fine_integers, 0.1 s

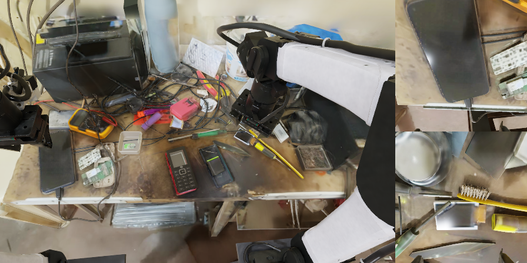R 305 -176 64, 3 -2 -100, -64 -77 0, 55. L 262 297 121, -1 -1 -100, 0 -100 1, 56. Camera 6 0 578, 50 -8 -86, -9 -100 4
30456,-17619,6412,29434,-10708,509,5533,26205,29692,12079,31315,22,-147,5577

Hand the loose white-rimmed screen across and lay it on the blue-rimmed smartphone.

30165,-17179,5540,29568,-10617,-52,5482,26194,29689,12083,31313,22,-150,5616
